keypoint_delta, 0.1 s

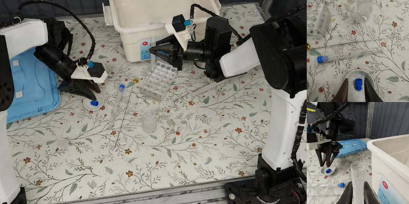R 5 568 560, -98 7 18, 19 0 98, 13. L -173 649 455, 60 77 -21, -34 1 -94, 22. Camera 711, 0 84 55, 100 0 0

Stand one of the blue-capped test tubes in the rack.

R500500500502500513498500487 L499479496500501505497501497
